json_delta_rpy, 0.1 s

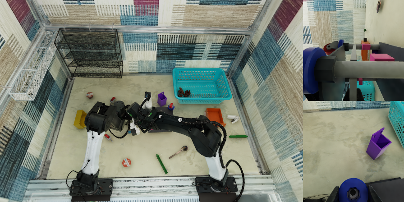R 379 27 131, 81 -10 -58, -12 -99 1, 37. L 340 16 82, -19 -98 0, 3 -1 -100, 6. Camera -168 33 982, 57 -3 -82, -2 -100 1

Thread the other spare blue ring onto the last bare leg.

{"right": {"position": {"x": -0.7, "y": 0.0, "z": 0.3}, "rotation": {"roll": -0.2, "pitch": 0.1, "yaw": 0.1}, "grip": 0.33}, "left": {"position": {"x": -1.5, "y": -0.3, "z": 0.9}, "rotation": {"roll": -0.3, "pitch": -0.9, "yaw": -0.5}, "grip": 0.00}}
